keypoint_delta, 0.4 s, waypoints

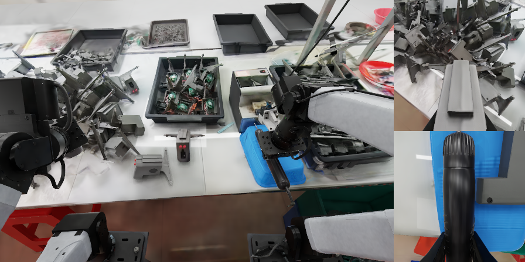R 206 490 304, -2 99 13, 99 0 16, 31. L -314 362 277, -43 66 62, 80 -4 60, 40. Camera 569, -1 78 63, 100 1 0

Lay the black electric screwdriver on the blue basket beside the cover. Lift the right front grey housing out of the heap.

R499501499528498514466498505 L535493517559502497616498566
